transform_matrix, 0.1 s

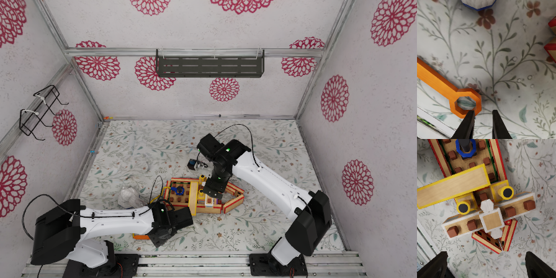R 232 -82 191, 15 15 -98, 93 -37 9, 91. L 103 114 26, 14 11 -98, 67 -74 1, 22. Camera -130 -65 890, 63 1 -77, 0 -100 -1
right matrix: 0.346 0.926 0.151 0.232 0.918 -0.367 0.148 -0.082 0.193 0.088 -0.977 0.191; gripper: 0.091
left matrix: 0.731 0.668 0.141 0.103 0.658 -0.744 0.115 0.114 0.181 0.009 -0.983 0.026; gripper: 0.022

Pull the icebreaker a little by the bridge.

right matrix: 0.164 0.985 0.052 0.242 0.985 -0.166 0.047 -0.073 0.055 0.043 -0.998 0.182
left matrix: 0.819 0.560 0.126 0.099 0.547 -0.828 0.121 0.127 0.172 -0.031 -0.985 0.047; gripper: 0.021
